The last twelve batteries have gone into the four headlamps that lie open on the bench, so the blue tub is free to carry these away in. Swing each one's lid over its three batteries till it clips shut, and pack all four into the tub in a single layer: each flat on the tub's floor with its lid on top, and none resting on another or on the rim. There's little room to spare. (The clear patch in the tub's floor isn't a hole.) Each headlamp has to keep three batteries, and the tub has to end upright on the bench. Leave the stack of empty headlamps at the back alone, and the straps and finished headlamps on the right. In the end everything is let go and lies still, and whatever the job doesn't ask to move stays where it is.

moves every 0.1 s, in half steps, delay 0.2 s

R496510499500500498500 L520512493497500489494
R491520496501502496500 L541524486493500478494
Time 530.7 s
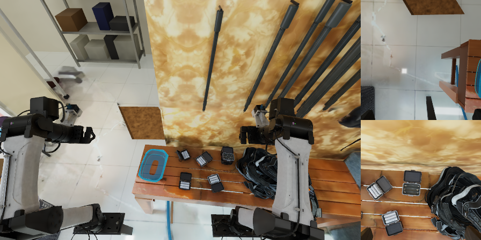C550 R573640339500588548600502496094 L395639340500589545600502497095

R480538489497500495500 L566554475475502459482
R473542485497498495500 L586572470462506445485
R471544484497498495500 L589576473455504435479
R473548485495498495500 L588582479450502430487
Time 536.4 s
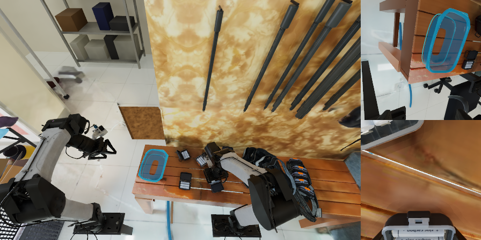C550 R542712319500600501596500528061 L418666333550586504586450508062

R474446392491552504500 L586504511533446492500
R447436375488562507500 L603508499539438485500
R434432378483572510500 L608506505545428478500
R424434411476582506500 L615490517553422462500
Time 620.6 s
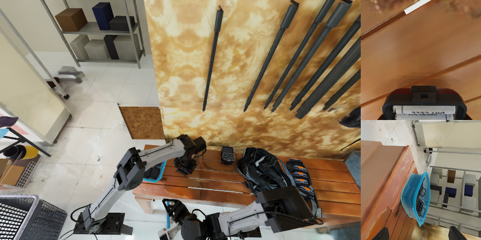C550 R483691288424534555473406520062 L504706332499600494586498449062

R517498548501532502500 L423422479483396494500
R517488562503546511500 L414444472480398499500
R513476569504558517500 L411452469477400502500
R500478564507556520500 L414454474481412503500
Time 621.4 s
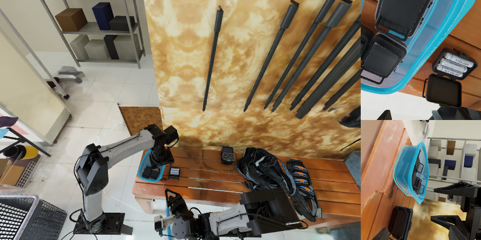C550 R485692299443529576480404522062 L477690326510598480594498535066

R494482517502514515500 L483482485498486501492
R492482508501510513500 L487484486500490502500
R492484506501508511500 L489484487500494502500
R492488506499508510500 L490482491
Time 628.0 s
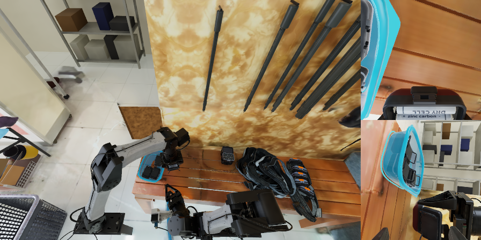C550 R485691304450524583489403521062 L489696332506599490598495519061

L443448457484472496490
L475466475491482496490
L490476483493488494490
L496472491496490493490
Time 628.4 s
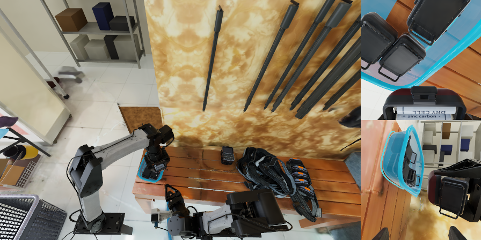C550 R485691304450524583489403521062 L473689326508598481590501543061

L500470494498492491490
L501468496500492492490
L501468496500492492490
L501472496500494494490
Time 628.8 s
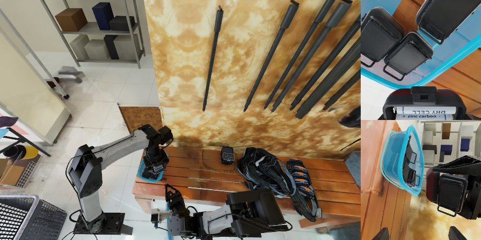C550 R485691304450524583489403521062 L472690325508597479589502545061

L499480496
L500490498
L502496500
L503496503
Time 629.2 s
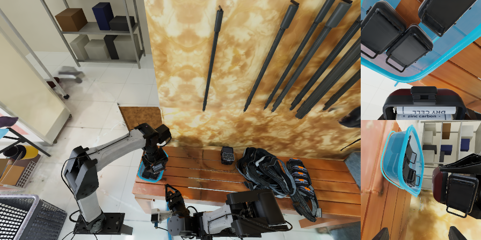C550 R485691304450524583489403521062 L472686324511597479588500547061

L503496505
L503498505
L503500505
hold
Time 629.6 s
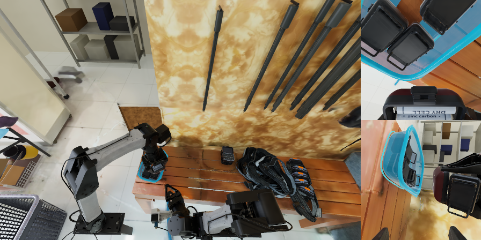C550 R485691304450524583489403521062 L472686324511597479588500548061

hold
hold
hold
hold
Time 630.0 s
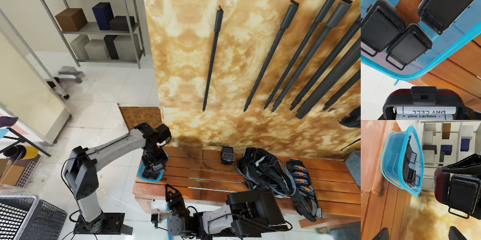C550 R485691304450524583489403521062 L472686324512597479588500548061

R481498510498494501500 L500502500500500500506
R465498518498488501500
R457500539499492498500
R454496550499494496500
R450458551500494506500
R447424546502492515500
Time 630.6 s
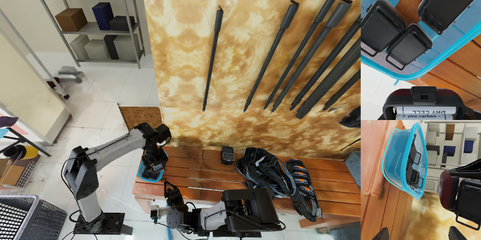C550 R483694309451527583484404522062 L472686324512597479588500548062

R445428548504492517500
R444442552504492517500
R457488555503496505500
R466522551501498496500
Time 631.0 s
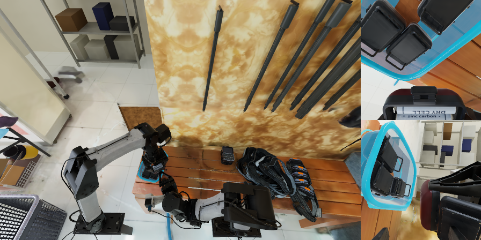C550 R476687319450525583488403522062 L472686324512597479588500548062

R474514539501498496491
R480500530500498498491 L502500490
R488500515499496498486 L507500481494504499500
R492504508497498495490 L505500481492504498500
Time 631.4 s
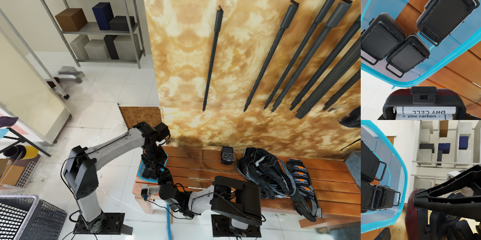C550 R472686327451522584491403521056 L471686327511598482587499549062

R493508502497498495495 L504500483494502499500
R496510501497498495500 L504500484494502499500
R496510501497498495500 L503500488
R496510501 L500500494
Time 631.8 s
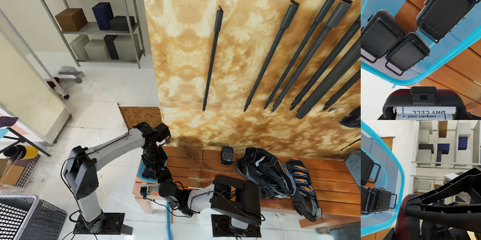C550 R471685328451522584491402520044 L471686326512598481587499548062

R496508501499498496475 L496500499500500502508
R498508501499498498475 L495500505
R500500502500500500486 L496502507
R500496502501500502489 L496500507
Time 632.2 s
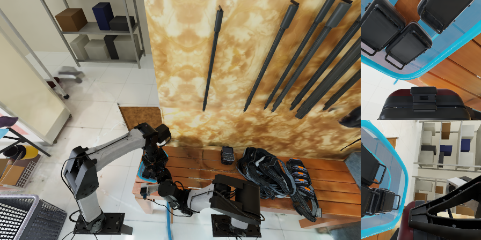C550 R471687328450524583489403522032 L472686324512597478588500548062

R500496502501502502489 L496500507
R500496502501500502489 L496500507
R500496502 L497500505
L499500506
R500496500 L499500506
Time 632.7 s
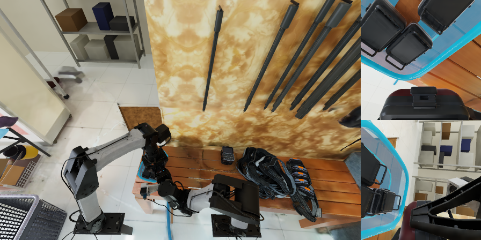C550 R470687328450524583489403522031 L472686324512597479588500548062

R500496500 L499500506
R500496500 L499500504
R500496500 L499500504
hold
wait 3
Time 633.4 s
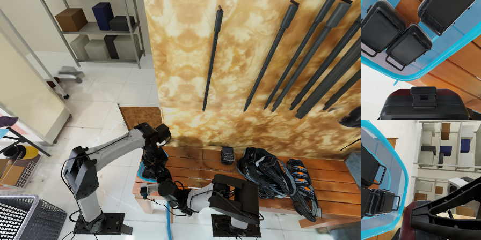C550 R470687329450524583489403521031 L472686324512597479588500548062

R500498498500500500516 L500502502500500500490
R500498498500500500516
R500498498500500500512
L503502503
L503502505
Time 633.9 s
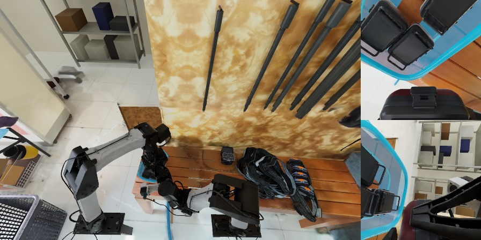C550 R470687329450524583489403521045 L471686324511597479588501548062

L503502505
R518506484499506498505 L503502505
R536512470495510495505 L503502503
R565532448490514483514 L503502503
R578542427484514475511 L503502503
R548490417485514486506 L494506523505484505490
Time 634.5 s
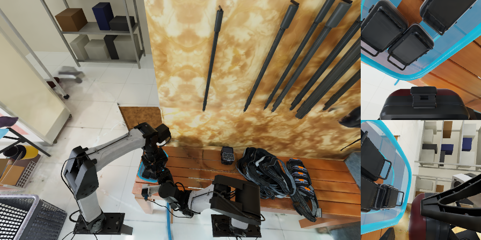C550 R472688328451525584487403522050 L471686324511597479588500548062

R515440415486512497500 L487510544509470513490
R493426438491512504500 L470508571516442518490
R487434462495512505500 L456504592519420523490
R507482487498512493500 L448502600523402522490
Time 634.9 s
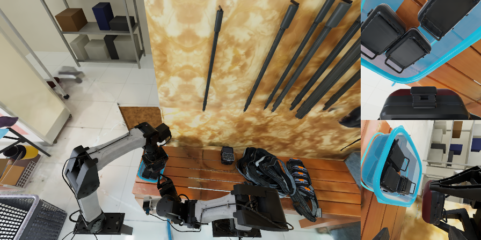C550 R477687314453533582482406528061 L472686326511597480586500550062

R519508499499510487500 L447502604528394519490
R516508500501508490500 L451520580523402516490
R508500500501506496500 L456534561517412513490
R504496499 L462550528505438512490
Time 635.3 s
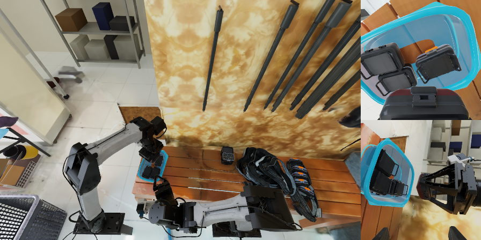C550 R474679309455534582486406531061 L465687341507600496555500584062

R502494499 L467558502497460512490
R500494498 L477544494496476509490
R500496500 L484526496499486506490
L490512499501490504490
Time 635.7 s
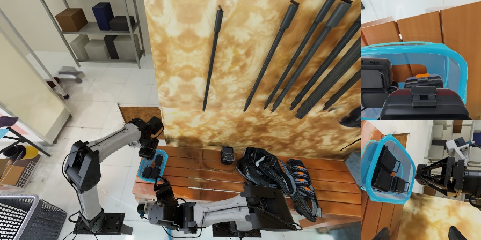C550 R475679309456534583486406531061 L460693346502600500530499595062

L488508499501492504490
L486508497499492506490
L487510495499492506490
L489508495499494504490
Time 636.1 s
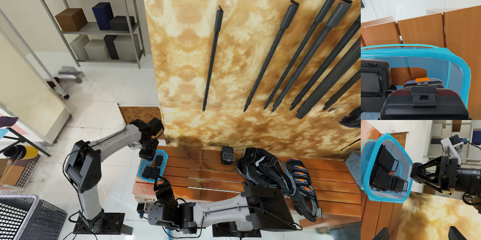C550 R475678309457534584486406531061 L460694346502600501527498596062

L491506496
L496500499
L500496502
L500496502
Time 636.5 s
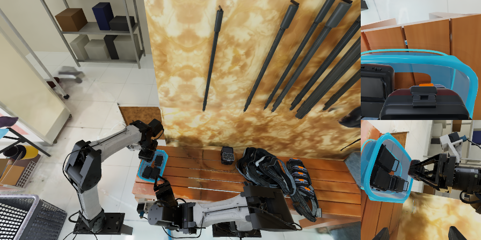C550 R475679309457534584486406531061 L459695345500600500525500597062

L501496502
L501496502
L502496500
L502496500
L502496500
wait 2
L501504502
L503512505502504499490
L500520500
L495528495498502500490
L495520495
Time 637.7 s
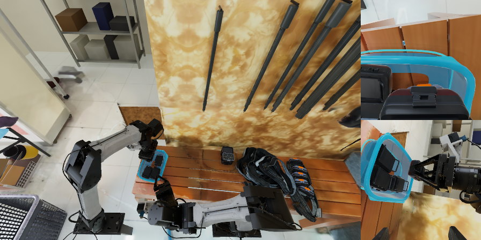C550 R475679309457534584486406531061 L459696346500600501524499597061

L498510500
L500506500
L500506498
L501506496
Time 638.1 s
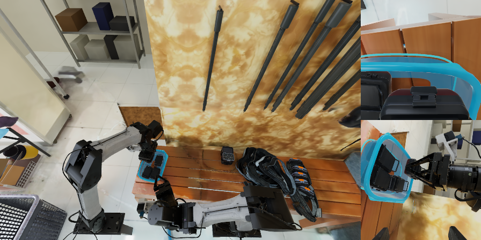C550 R475679309457534584486406531061 L458698345500600501524499597061

L499506496
L499506496
L499506496
L504512501500502500490
L505520503502502499490
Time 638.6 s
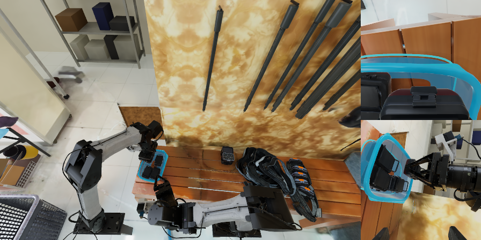C550 R475679309457534584486406531061 L458699345500600501524499597061

L505528503
L503534503
L505532505
L507534506
